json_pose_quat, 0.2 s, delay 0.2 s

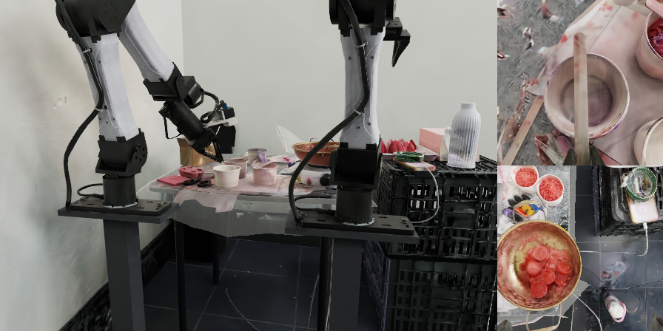R 270 -275 305, 46 -1 -89, 2 -100 2, 92. L 279 103 61, 37 -53 -77, -85 -53 -4, 8. Camera -653 -174 248, 96 20 -21, 20 -98 0
{"right": {"position": [0.270, -0.275, 0.305], "rotation": [0.007, 0.971, 0.010, 0.239], "gripper": 0.092}, "left": {"position": [0.279, 0.103, 0.061], "rotation": [0.147, 0.819, -0.461, 0.309], "gripper": 0.008}}

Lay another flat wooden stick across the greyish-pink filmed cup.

{"right": {"rotation": [0.007, 0.971, 0.009, 0.240]}, "left": {"position": [0.271, 0.103, 0.048], "rotation": [0.162, 0.825, -0.459, 0.287], "gripper": 0.002}}
